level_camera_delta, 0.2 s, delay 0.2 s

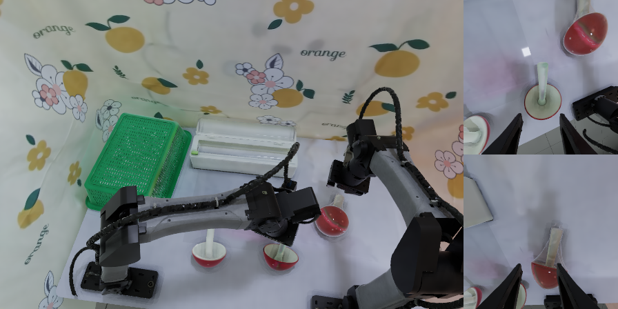R 305 754 347, -5 99 10, 94 8 -33, 50. L 123 725 210, 28 96 9, 88 -22 -42, 51. Camera 864, 0 86 52, 100 0 0

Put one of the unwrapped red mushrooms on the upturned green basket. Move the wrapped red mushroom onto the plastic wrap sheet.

R521504491489515496501 L503502501501501500499
